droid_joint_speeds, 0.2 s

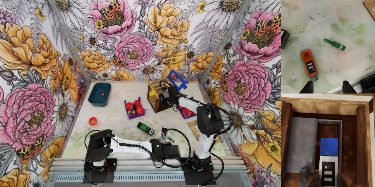R joints 17 110 74 -20 -4 -6, 453 -150 64, 51 23 -83, 41 -91 1, 24. L joints -88 101 72 -36 -30 -69, 95 -96 104, 51 -35 -79, -28 -93 23, 42. Camera -138 63 879, 64 -1 -77, 0 -100 1

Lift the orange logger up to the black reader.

[0.02, 0.47, 0.46, -0.02, 0.01, -0.01, 0.81, -0.04, 0.42, 0.52, -0.65, 0.01, -0.54, 0.54]
